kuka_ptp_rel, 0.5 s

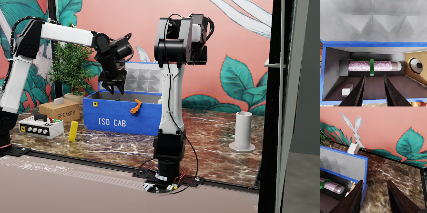R joints 4 92 86 -24 -15 -10, 481 -228 268, 79 31 -53, 36 -93 0, 51. L joints -46 110 98 -55 -20 -43, 376 45 151, 49 1 -87, 7 -100 3, 40. Camera -973 -642 518, 90 34 -27, 35 -94 0

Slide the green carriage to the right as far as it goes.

R: PTP_REL {A1 0.02, A2 0.03, A3 -0.31, A4 0.26, A5 0.14, A6 0.13}
R: GRIP(51.5)
L: PTP_REL {A1 0.15, A2 -0.23, A3 -0.38, A4 0.45, A5 -0.23, A6 -0.16}
L: GRIP(40.5)
